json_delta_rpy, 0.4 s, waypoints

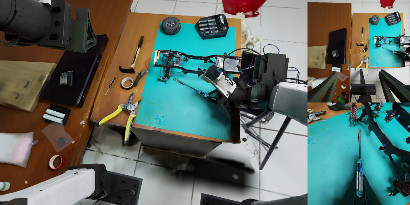R 327 -80 13, 25 63 -74, 91 -40 -3, 14. L 271 238 301, 46 2 -89, 2 -100 -1, 92. Camera 62 -2 559, 36 17 -92, 21 -97 -10

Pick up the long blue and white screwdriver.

{"right": {"position": {"x": -5.4, "y": -8.9, "z": -1.4}, "rotation": {"roll": -0.5, "pitch": -1.1, "yaw": 10.6}, "grip": 0.00}, "left": {"position": {"x": 0.0, "y": 0.0, "z": 0.1}}}
